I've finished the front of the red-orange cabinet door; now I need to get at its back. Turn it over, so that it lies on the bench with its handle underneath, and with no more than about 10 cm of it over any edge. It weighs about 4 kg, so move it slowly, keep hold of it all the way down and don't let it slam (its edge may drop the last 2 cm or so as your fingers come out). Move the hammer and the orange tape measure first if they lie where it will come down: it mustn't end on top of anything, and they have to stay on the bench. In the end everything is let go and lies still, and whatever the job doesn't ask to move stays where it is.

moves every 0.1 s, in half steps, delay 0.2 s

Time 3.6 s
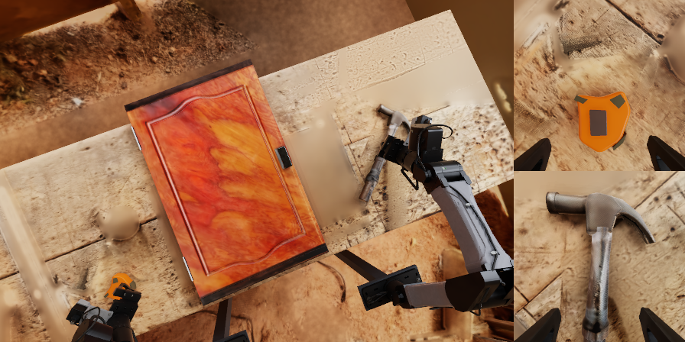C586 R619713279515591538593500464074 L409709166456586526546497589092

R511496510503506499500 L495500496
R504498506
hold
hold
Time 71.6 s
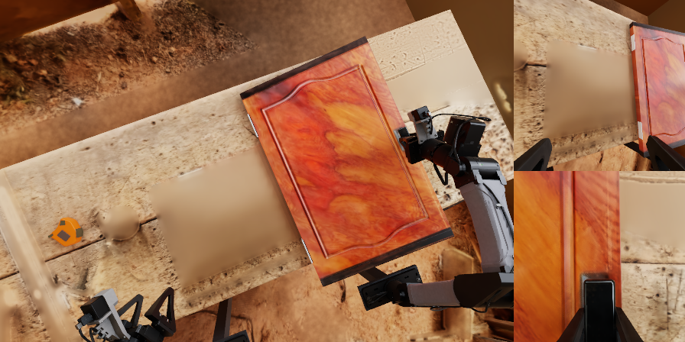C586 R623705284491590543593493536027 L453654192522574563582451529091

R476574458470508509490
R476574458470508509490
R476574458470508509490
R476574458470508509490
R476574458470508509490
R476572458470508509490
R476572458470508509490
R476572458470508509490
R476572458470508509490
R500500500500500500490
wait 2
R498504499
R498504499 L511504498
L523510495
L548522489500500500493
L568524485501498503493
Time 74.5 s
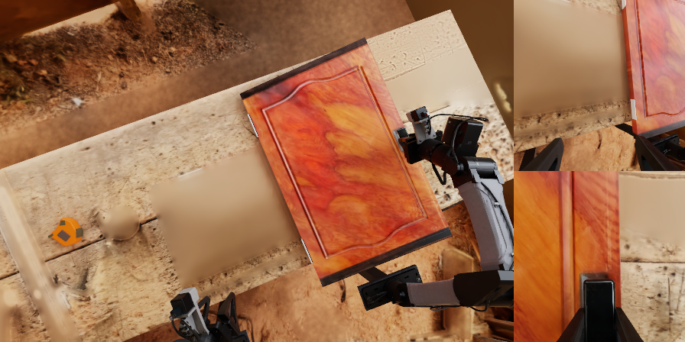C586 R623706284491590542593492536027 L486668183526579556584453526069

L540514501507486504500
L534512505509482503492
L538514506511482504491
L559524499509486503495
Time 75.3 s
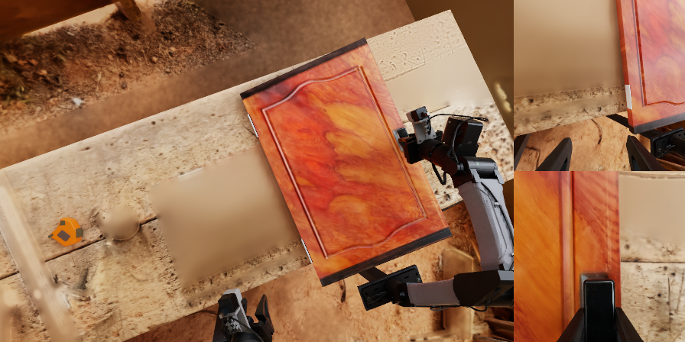C586 R623706284491590542593492536027 L507678178524581554586457526051

L544522508508484503500
L540522511508482503492
L547526510508482501492
L566530505508486503495
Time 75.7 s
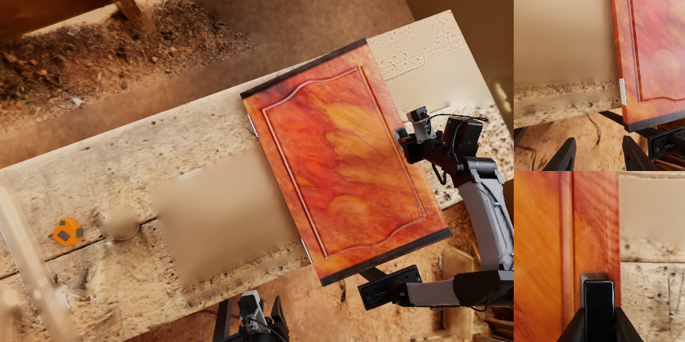C586 R623706284491590542593492536027 L517681176523581554587458526044

L548524508508486501500
L545524511508484501492
L550522508510484501492
L569530502508488501500
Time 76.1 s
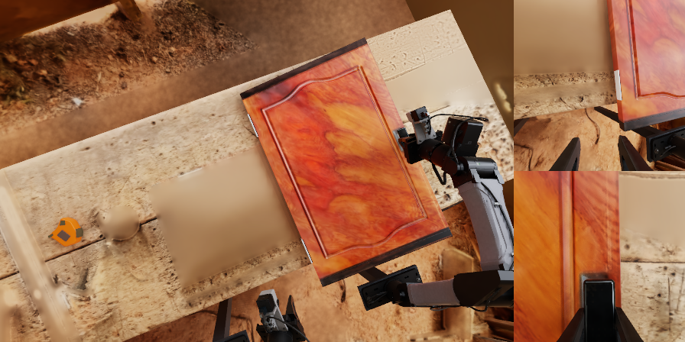C586 R623706284491590542593492536027 L527686174522582553588459526037

L551522506508488501500
L551514511511486498492
L558510511511486498492
L578516505511490498495
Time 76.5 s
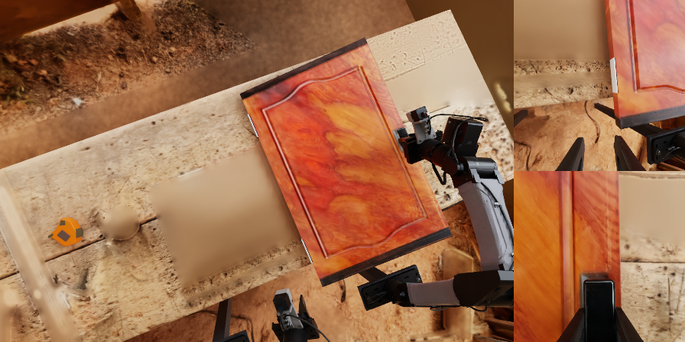C586 R623706284491590542593492536027 L537692171520583552588462528028

L562506510511490498500
L563500513513488494492
L568500512513488494492
L582510507512490496500
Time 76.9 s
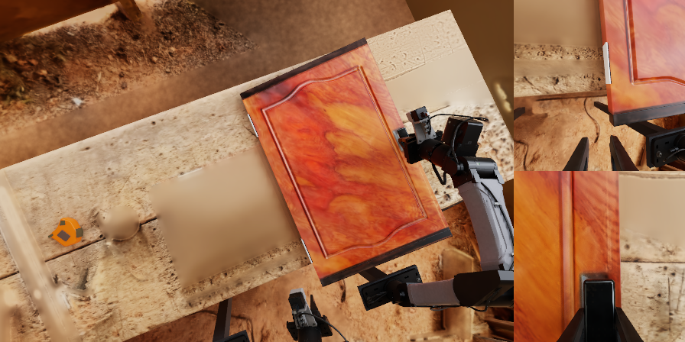C586 R623706284491590542593492536027 L546698169518584551589464529020

L563508506511492498500
L561510508511490498494
L564510509511490498494
L576516507511492498500
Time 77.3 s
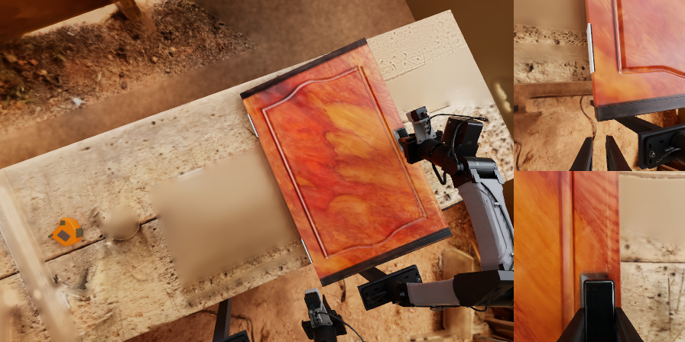C586 R623706284491590542593492536027 L557702167518584551589464529012

L576530507509492497500
L571538509509492497500
L550524515511492498500
L540528518511492498500
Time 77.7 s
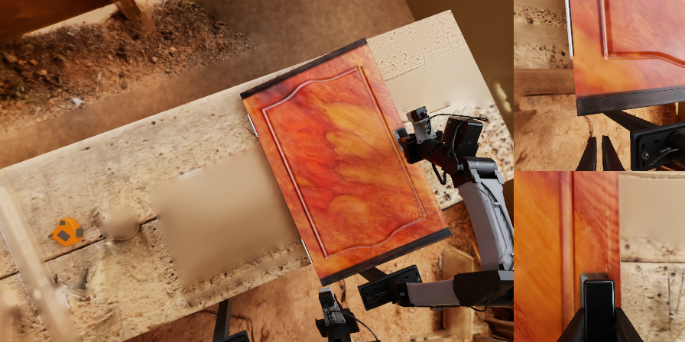C586 R623706284491590542593492536027 L568708166517585550589464530007

L535532520512492496500
L540542526511494498500
L540550526511494498500
L534542530511496498500
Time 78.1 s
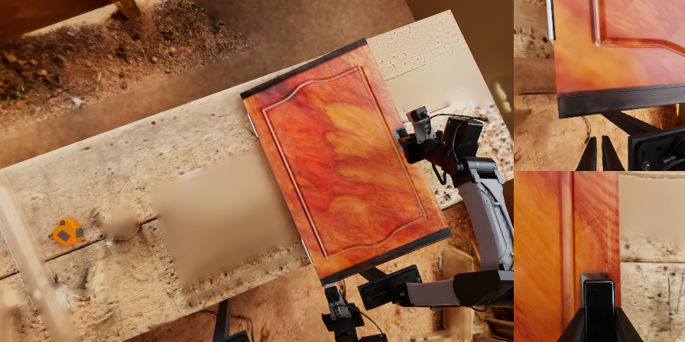C586 R623706284491590542593492536027 L573715167517585550588465531007

L529530533512496496500
L521514537512494496500
L514506539512496496500
L506500538511496498500
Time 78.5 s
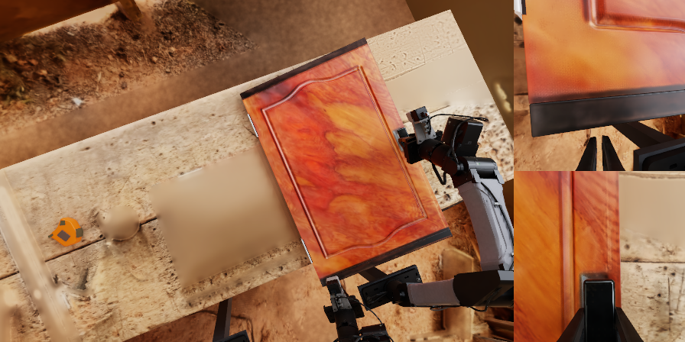C586 R623706284491590542593492536027 L577723168517585550588464531007

L502498539511496499500
L495500532509496503500
L493502527509496503500
L487502527511496506500
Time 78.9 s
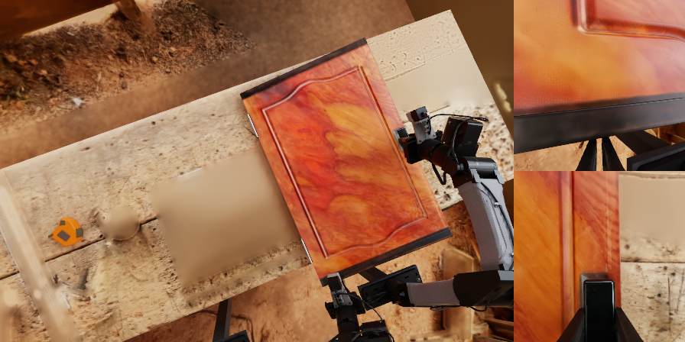C586 R623706284491590542593492536027 L578723171519584551587462531007

L482502528511496506500
L475502530511496506500
R499500497 L468502533511496506500
L463502536513494506500
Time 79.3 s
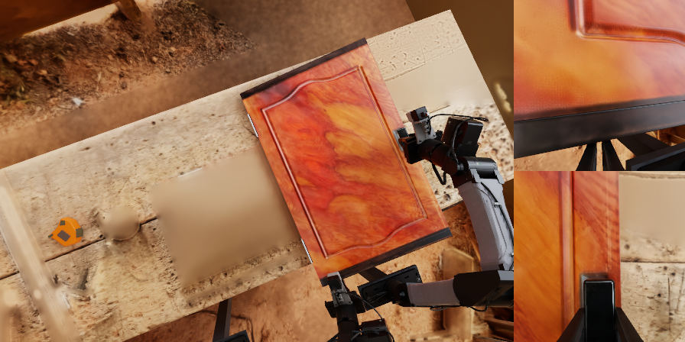C586 R623706284491590542593492536027 L578723171519583552587461531007

R497500497500502500490 L458498538513492506500
R496500494 L452492543515490507500
R494502494500504500490 L447488545515490507500
R494502494 L444486549516488508500
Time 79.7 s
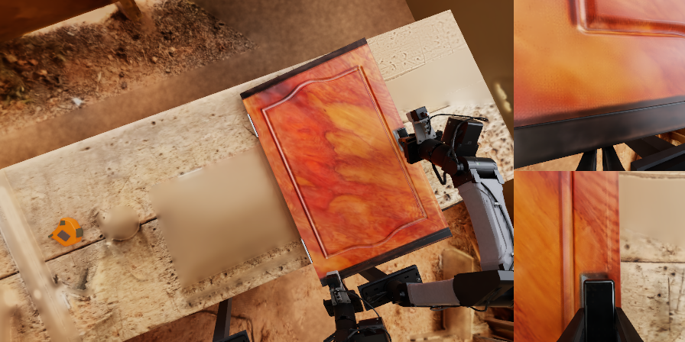C586 R623706284491590542593492536027 L578725171521584551587461529007

R492502491500506500490 L438486553518486510500
R492502491500506500490 L435486556519484513500
R491502489499508502490 L432486557519484513500
R494500487499508502490 L435484556519484513500
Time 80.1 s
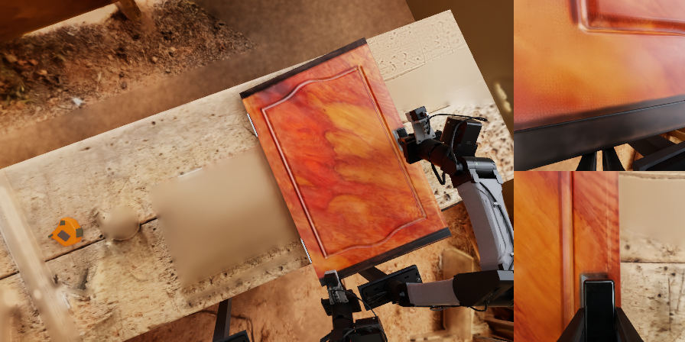C586 R623706284492590542593492536027 L577725171523583550587459528007

R494500485499508502490 L437484557519482513500
R495500484499508502490 L438482557521482513500
R496500482499508504490 L440482558521482511500
R494500481499510504490 L441482556521482511500
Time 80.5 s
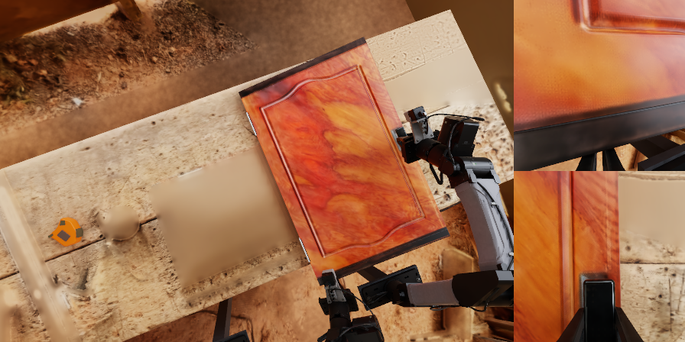C586 R622706285493590543593491535027 L575726172523584550588460527007

R492500478497510503490 L443482557521482511500
R492500478497510503490 L445482556520482511500
R493500477497512503490 L445482556520482511500
R492500474497512503490 L448482554520482511500
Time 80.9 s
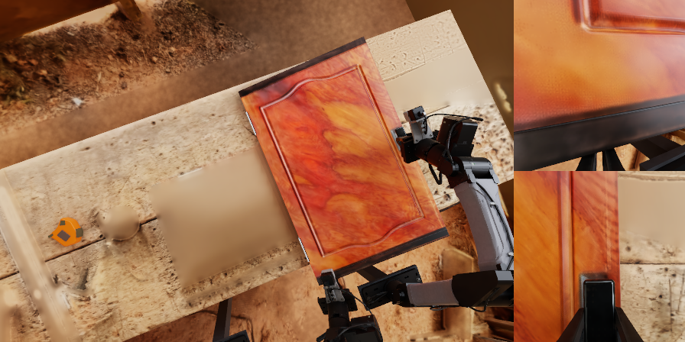C586 R622706285493590543593490535027 L574726172523584550588460527007

R494500475497512503490 L451482553520482511500
R496500473496510505490 L461480548522482510500
R501498471496510505490 L468478546522484510500
R501498471496508507490 L468478544522484510500
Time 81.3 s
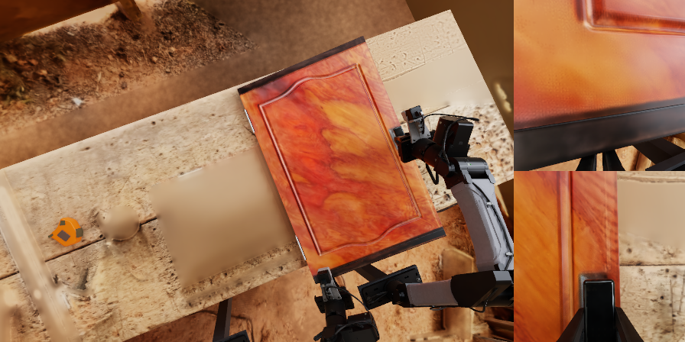C586 R620707285495590544594489533027 L572726173522584549588461528007

R501498471496508507490 L468478544522484510500
R501498471496508507490 L468478544522484510500
R501498471496508507490 L468478544522484510500
R501498471496508507490 L468478544522484510500
R501498471494508506490 L468478544522484510500
R503498472492508506490 L468478544522484510500
R501500471490508505490 L468478544522484510500
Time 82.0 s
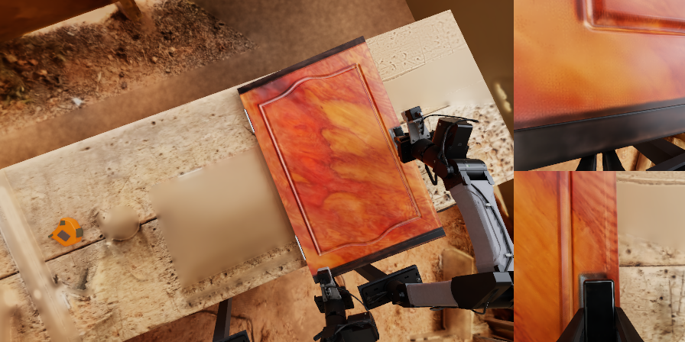C586 R620707285495589546594488533027 L572726173521584549588461528007

R501500471490508505490 L468478544522484510500
R503500472489508507490 L468478544522484510500
R503500472489508507490 L468478544522484510500
R501500471489508507490 L468478544522484510500
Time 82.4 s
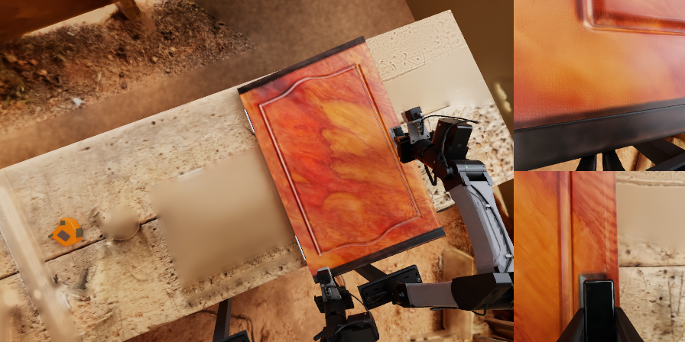C586 R620707285496588546594487533027 L572726173521584549588461528007

R501500471489508507490 L468478544522484510500
R503500473489508507490 L468478544522484510500
R503500473489508507490 L471478543521486507500
R503500473490506505490 L473478544521486507500
R502500475490506505490 L473478544521486507500
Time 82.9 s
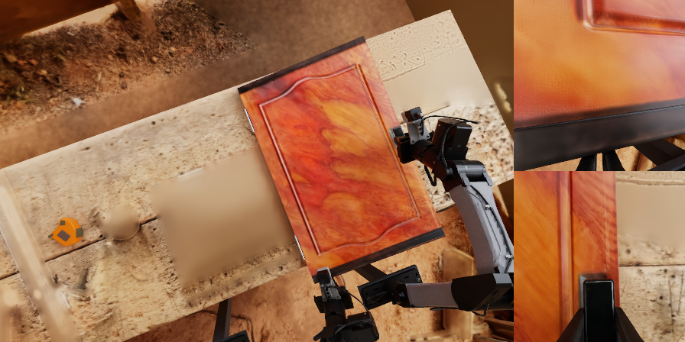C586 R620707285496588546594487532027 L571726173521584550588462528007

R502500475490506505490 L477478543521486507500
R501498477492504506490 L480478540521488505500
R501498479492502506490 L482478540521488505500
R500498481492502504490 L485478537520488503500
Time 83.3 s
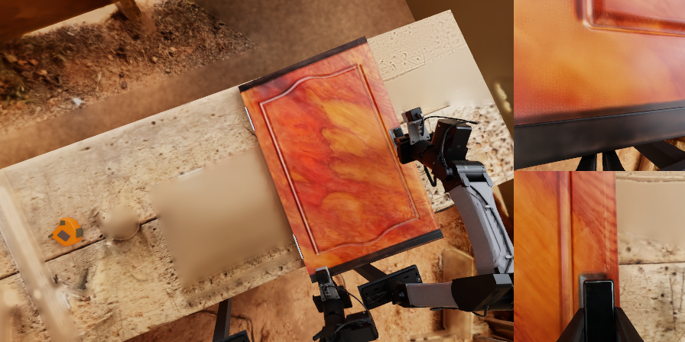C586 R620707284496589546595488530027 L570726174519585550588463529007

R498498480492500504490 L487478538520490503500
R498498482492500504490 L490478537520490503500
R499496485495498503490 L492478537521490501500
R499496485495498503490 L492478535521490501500
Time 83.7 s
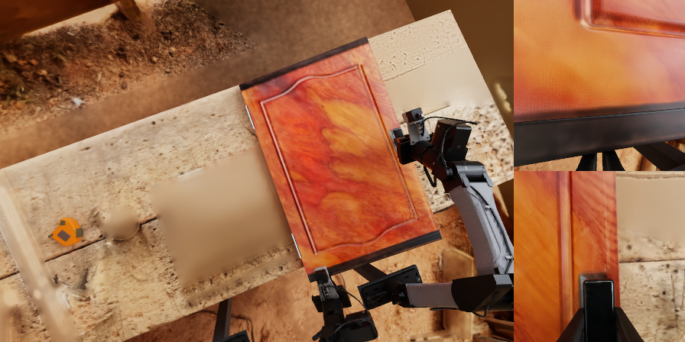C586 R620707284496589545595489529027 L569726174517585550589464530006

R498496487495498503490 L492478535519490500500
R499496485495498503490 L492478535519490500500
R497496484495498503490 L492478535519490500500
R496496486495498503490 L492478535519490500500
R499498485495498503490 L492478535519490500500
R499498485495498503490 L492478535519490500500
R499498485495498503490 L492478535519490500500
R497498484495498503490 L492478535519490500500
R500500500500500500490 L500500500500500500500
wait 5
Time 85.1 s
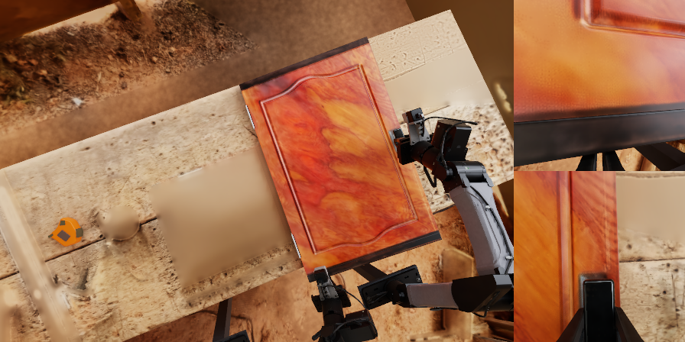C586 R620707284496589545595489529027 L569726174518585550588464530006

R503500499500500500527 L501498498
R503500499500500500527 L501498492
R504502499501498498526 L503498480
R502538501491484490500 L505498466
R503566499484478486500 L508496450
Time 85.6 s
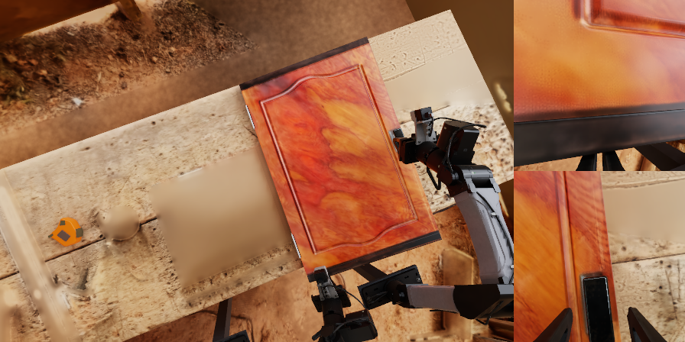C586 R620699284496586551598493519053 L569726174518585550588464530006

R503562497482478485500 L510492434
R509540492483478488500 L504480425
R510520489485478489500 L501470414496506499500
R518508485485478495500 L486452417494506500505
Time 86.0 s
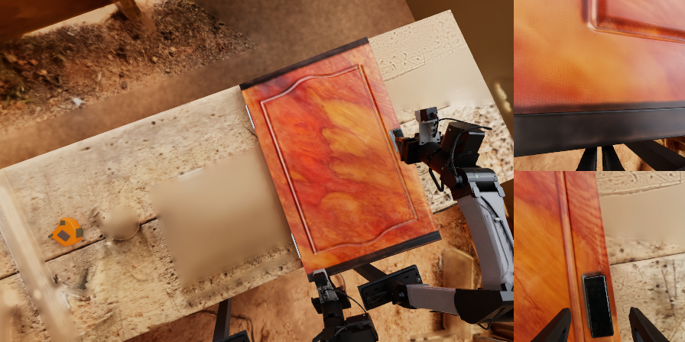C586 R620698283496586551598494518055 L568725173516583554587463531006

R528502480485478501500 L474442422491506501505
R525508481487478500500 L476458435491506503500
R525514477487476506505 L466462438490506505506
R519518475487474513505 L457466439489508507506
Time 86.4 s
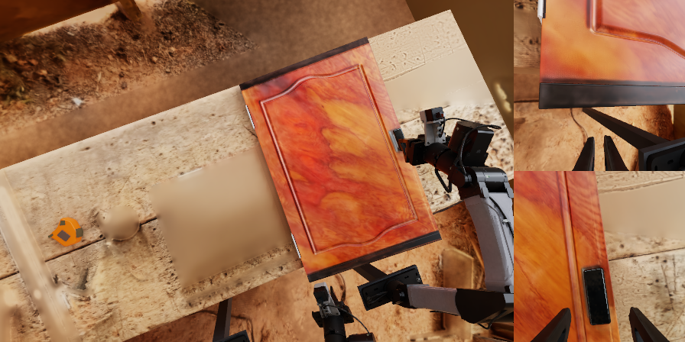C586 R622696282493587548598499518055 L567715168518580557586458531011

R518516477489472513500 L457468439489508509500
R522516478490474518500 L452462448489510507507
R518518477490472522500 L445462456489510507507
R516522478490472522500 L440470459489510507500
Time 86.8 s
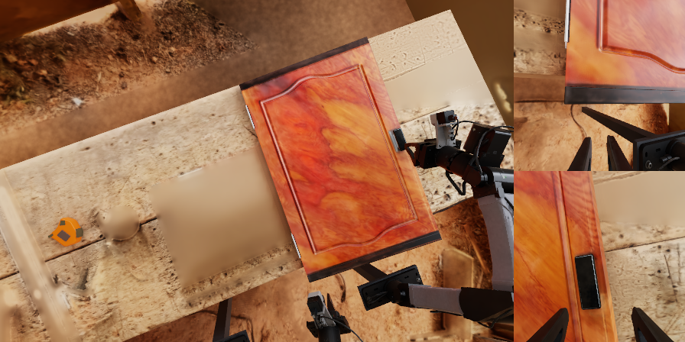C586 R627696278484588544598510517060 L560706166518579559585457532018

R517528476490472524507 L433474467490510509508
R512536477490470524507 L428480476490512509507
R512542477487470527500 L425484479490512511500
R512552477487470527500 L424482481489514509507
